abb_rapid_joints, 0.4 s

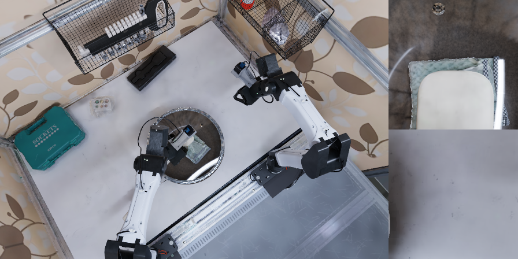R joints -15 75 63 -55 -21 -17, 301 -322 172, 45 26 -86, 16 -96 -21, 42. L joints -43 98 76 -39 21 34, 269 -25 153, 9 -58 -81, -99 -13 -2, 38. Camera 72 57 1041, 24 -16 -96, -57 -82 0
T_ROB_R: MoveAbsJ [-15.1,75.0,63.0,-54.8,-21.3,-16.7], vmax, fine, tool0;
T_ROB_R: g_MoveTo 42.1;
T_ROB_L: MoveAbsJ [-43.0,97.5,76.5,-39.1,21.2,34.4], vmax, fine, tool0;
T_ROB_L: g_MoveTo 38.4;

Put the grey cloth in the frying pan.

T_ROB_R: MoveAbsJ [-15.1,75.1,63.2,-54.9,-21.4,-16.7], vmax, fine, tool0;
T_ROB_R: g_MoveTo 42.9;
T_ROB_L: MoveAbsJ [-43.0,100.4,77.5,-41.6,21.9,34.0], vmax, fine, tool0;
T_ROB_L: g_MoveTo 0.0;
